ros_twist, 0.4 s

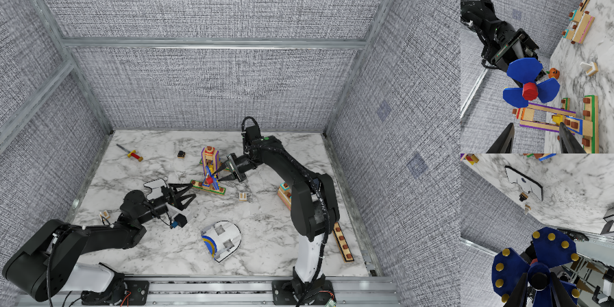R 330 -20 189, -17 86 -49, -73 -44 -52, 23. L 278 71 174, 51 -86 -3, -25 -11 -96, 47. Camera -128 -60 869, 64 -1 -77, 0 -100 1

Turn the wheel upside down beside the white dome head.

right_twist: {linear: {x: -0.001, y: 0.000, z: 0.001}, angular: {x: 0.00, y: -0.01, z: 0.00}}
right_gripper: {position: 0.000}
left_twist: {linear: {x: 0.001, y: 0.000, z: 0.000}, angular: {x: -0.01, y: 0.00, z: -0.01}}
left_gripper: {position: 0.046}
